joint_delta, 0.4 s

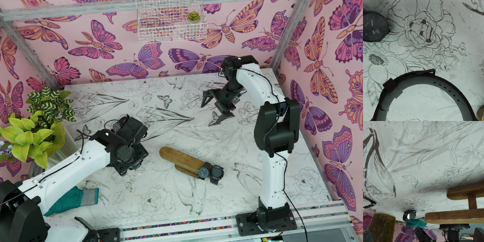R joints 7 124 113 -84 -33 67, 389 -164 146, -14 52 -84, -89 -44 -13, 89. L joints -39 84 60 -55 -8 -71, 242 142 113, 24 -1 -97, 54 -83 14, 70. Camera -87 -17 865, 54 -4 -84, -10 -99 -2

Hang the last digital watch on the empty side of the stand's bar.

R500500500500500500501 L671783772340818501496
